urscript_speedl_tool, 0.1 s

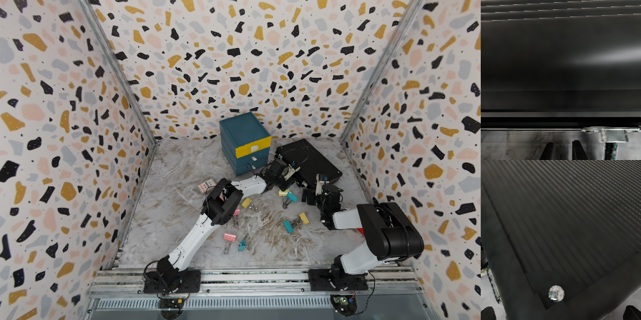R 343 818 490, 2 52 85, 100 3 -4, 89. L 247 851 573, 68 60 42, 51 3 -86, 11. Camera 877, 0 77 64, 100 1 0

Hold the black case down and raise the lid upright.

speedl(in_tool([0.017, 0.056, 0.011, -0.15, 0.09, 0.03]), a=5) # right
rq_move(0) # right
speedl(in_tool([0.000, 0.000, 0.000, -0.04, -0.01, 0.02]), a=5) # left
rq_move(227) # left
